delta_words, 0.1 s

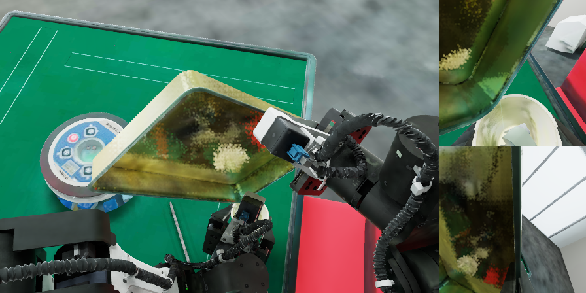R 80 382 275, -59 19 78, 50 -67 54, 3. L 60 644 248, 38 34 86, 91 2 -41, 65. Camera 720, 1 85 52, 100 -1 0

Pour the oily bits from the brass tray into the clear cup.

R right 11 down 3 away 5 tipaway 1 cw 3 close 3 L close 14
